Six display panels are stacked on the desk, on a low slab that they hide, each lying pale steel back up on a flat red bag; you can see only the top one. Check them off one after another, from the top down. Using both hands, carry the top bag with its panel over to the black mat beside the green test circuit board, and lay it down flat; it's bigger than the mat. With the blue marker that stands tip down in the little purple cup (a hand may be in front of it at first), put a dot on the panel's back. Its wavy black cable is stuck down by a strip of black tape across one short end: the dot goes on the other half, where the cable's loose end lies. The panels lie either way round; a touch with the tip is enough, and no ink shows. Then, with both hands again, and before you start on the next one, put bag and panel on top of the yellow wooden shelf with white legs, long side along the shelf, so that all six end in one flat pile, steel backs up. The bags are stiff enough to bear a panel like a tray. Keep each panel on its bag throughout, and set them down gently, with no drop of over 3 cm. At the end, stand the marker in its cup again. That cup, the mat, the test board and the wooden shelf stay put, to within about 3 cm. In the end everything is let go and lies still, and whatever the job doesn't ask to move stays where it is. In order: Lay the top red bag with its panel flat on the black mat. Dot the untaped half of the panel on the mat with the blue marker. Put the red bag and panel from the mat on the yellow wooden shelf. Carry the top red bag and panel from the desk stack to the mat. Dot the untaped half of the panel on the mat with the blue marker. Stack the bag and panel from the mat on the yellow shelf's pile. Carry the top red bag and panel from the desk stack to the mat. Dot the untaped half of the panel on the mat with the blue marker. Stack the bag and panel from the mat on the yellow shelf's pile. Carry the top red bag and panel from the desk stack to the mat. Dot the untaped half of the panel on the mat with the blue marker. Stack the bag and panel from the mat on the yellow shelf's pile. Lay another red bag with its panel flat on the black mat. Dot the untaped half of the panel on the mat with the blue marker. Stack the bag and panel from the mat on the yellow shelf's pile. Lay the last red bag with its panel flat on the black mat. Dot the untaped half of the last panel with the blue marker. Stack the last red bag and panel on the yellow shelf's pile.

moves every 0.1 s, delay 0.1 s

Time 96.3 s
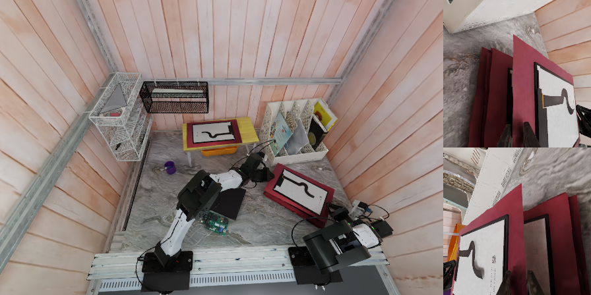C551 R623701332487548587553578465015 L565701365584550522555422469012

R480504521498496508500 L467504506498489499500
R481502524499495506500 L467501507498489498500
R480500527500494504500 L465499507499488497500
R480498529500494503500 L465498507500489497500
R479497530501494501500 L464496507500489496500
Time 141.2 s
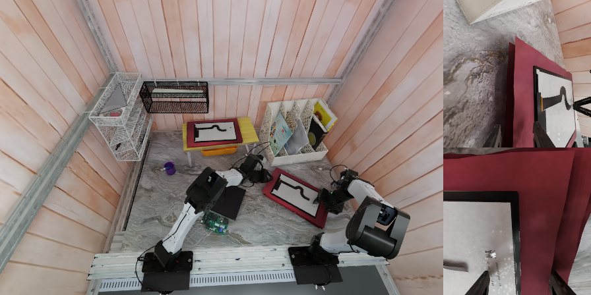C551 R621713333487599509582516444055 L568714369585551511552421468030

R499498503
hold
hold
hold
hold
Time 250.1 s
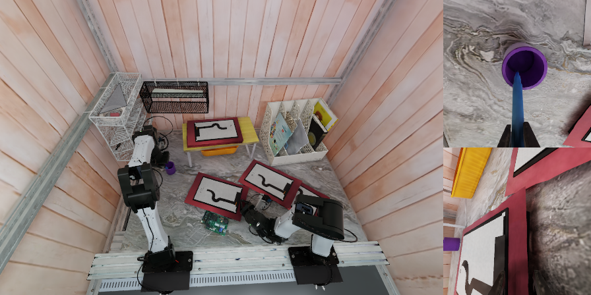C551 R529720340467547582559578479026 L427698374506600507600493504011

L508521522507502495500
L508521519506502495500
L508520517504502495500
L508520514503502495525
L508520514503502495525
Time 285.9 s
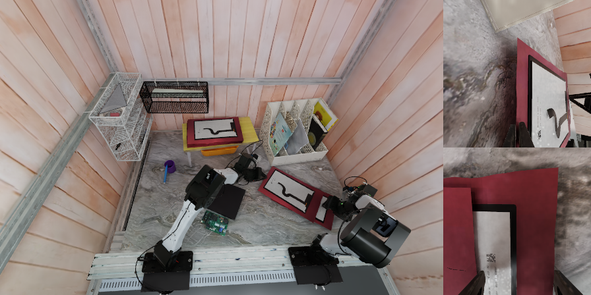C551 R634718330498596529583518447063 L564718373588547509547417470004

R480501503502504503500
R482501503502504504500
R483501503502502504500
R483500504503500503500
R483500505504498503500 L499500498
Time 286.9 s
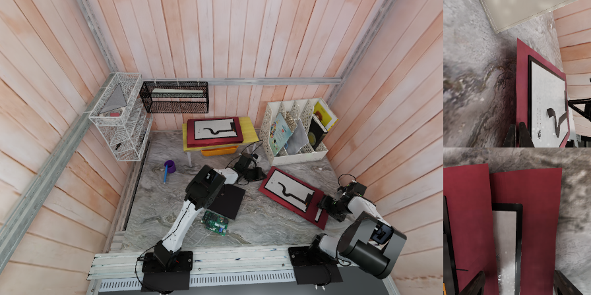C551 R628718330500596528581517443063 L564718373588547509547417471004

R489499505504498504500
R491499505504498504500 L499501499
R492499505504498504500 L499501498
R493499505503498504500 L499501498
R494499504503498503500 L499501498
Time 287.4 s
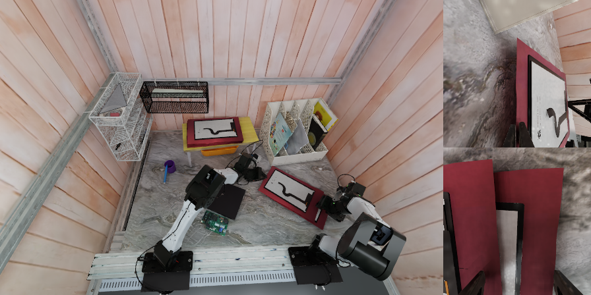C551 R627718330499596529581518444064 L564718373588547509547417471004

R495499504502499503500 L499501498
R496500503502499502500 L499501498
R497500502 L499501498
L499501498
L499501498
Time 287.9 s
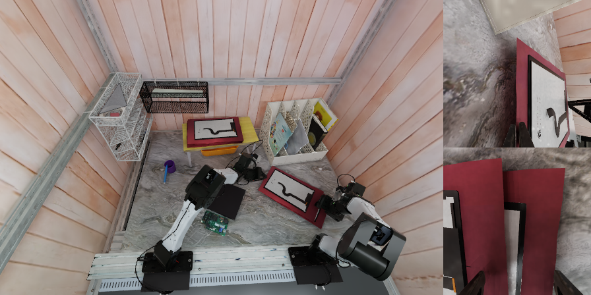C551 R626718331497595531581521445064 L564718374588547509547417470004

L499501498499501500520
L499500498499501500520
L500500499500500500512
R503501496 L501498503
R504501496 L501498503
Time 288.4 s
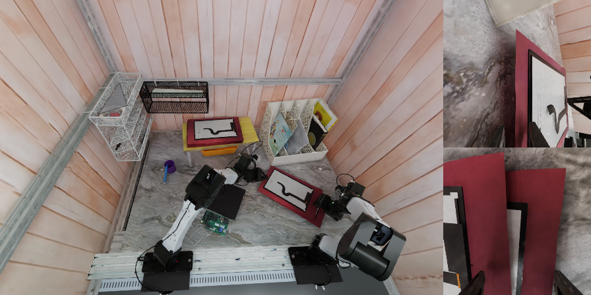C551 R625718332495594533581523446064 L563718372588547507547416471023

R504501496 L501498503
R508498499499499499500 L500498504
R512494502500497500500 L500498504
R513489503505497502495 L501498504501498500500
R512484503509498502495 L502499504
R512480502512500502494 L504499504
R512479501514501501494 L505498503
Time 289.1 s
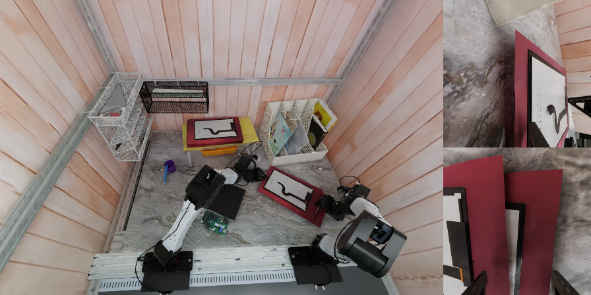C551 R625715332488591539579533449058 L564719372588547507547417471023

R512483500514502501494 L505498504
R513490496512503500494 L504498504
R512497493511504501494 L504498504
R512501492510504500494 L504498504
R513500493511505499494 L504498504
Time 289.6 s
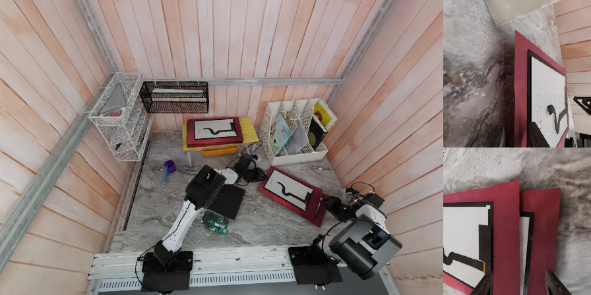C551 R627711333482579559573551454047 L564718372588547508547417471023

R514499495511504499494 L504499503
R515499494511505499494 L502500503
R515499494511505499494 L499502505
R513503494511506501494 L497502505
R511505494511507503494 L498503504
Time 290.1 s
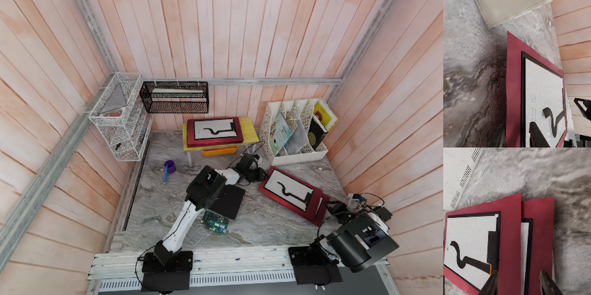C551 R629709332483565574566564460036 L566717372588547509547417471023

R512507494512509505494 L499503502
R513508494513510505494 L499503501
R515510493512510504494 L498503501
R516511493510510502500 L498502501500499500500
R515513494505508499500 L499501500
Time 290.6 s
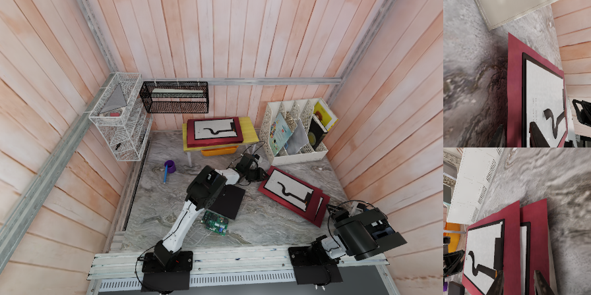C551 R631711331485547587551579466027 L566718372588547509547417471023

R512514495501506498500
R511515495498504498500
R511516494496505498500
R510517495495504498500 L500501498
R508517495494503497500 L500501498
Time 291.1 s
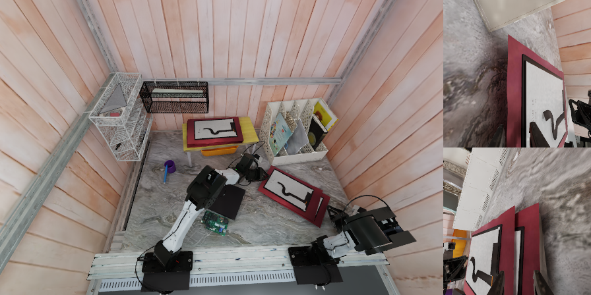C551 R632714331487541590550581470027 L566717373588546510547417471023

R509518496494503496500 L500501497
R508516495494503496500 L501501496
R507514495494503497500 L501501496
R508511495494503498500 L501501496
R508511495494503499500 L500501496
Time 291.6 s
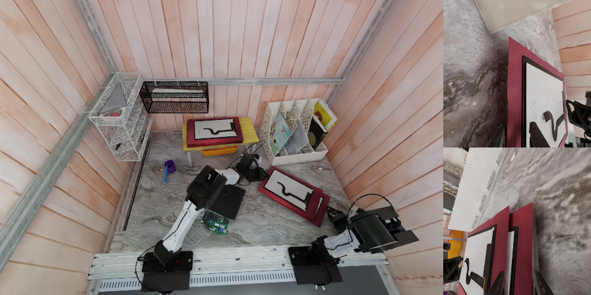C551 R632716331489541591552580470027 L566717373588546510547417471023

R506511494493503500500 L500501496
R506511494493503500500 L500501497
R506510495493503499500 L500500498
R505509495494502499500
R504507496495502499500
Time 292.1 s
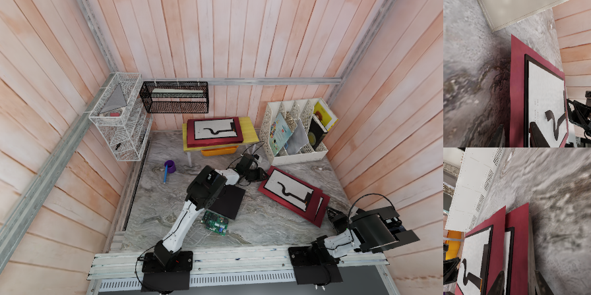C551 R633717331490543589551579467027 L566718373588547510548417472023

R503504497497501499500
R503502499
hold
hold
R501498500
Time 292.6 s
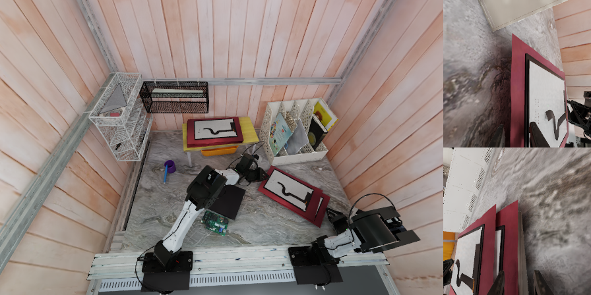C551 R633719330491546588551578464027 L565718373588547510548417472023

R501498500
hold
hold
hold
hold
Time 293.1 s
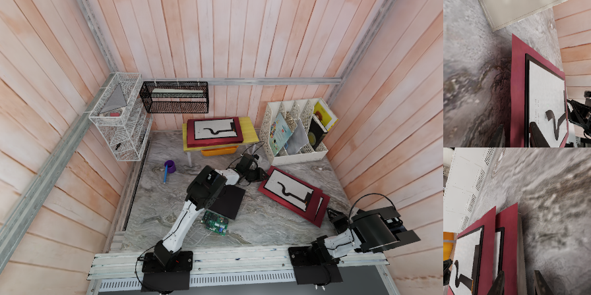C551 R634719330491546588553577464027 L565718373588547510548417472023

L499499500
L498499501500499500500
L497499501
L496499501500498500500
L496498501
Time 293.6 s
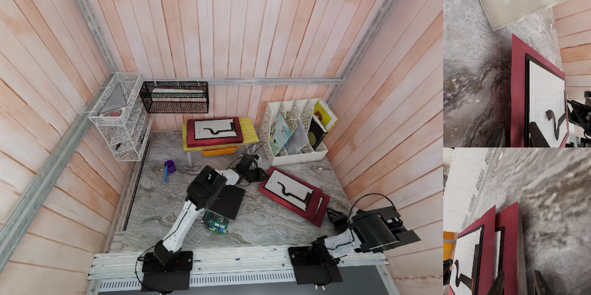C551 R634719330491546588552577464027 L565718373588546510547417471023

L497498501
L497498501500499501495
L498498501500499501495
L497499501500499501494
L498500501499499501494
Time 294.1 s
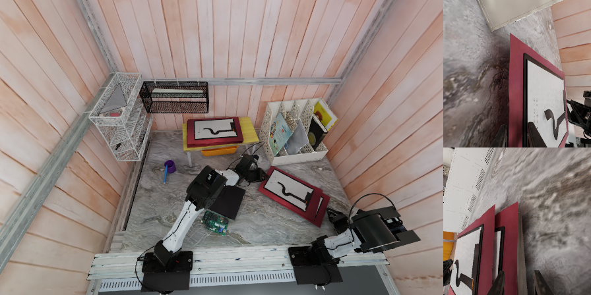C551 R634719330491546588552578465027 L565718372588546511547417471019

L498500500499499501495
L499500500499499501495
L499493502502499503507
L499486504505498505500
L504484500505498506500
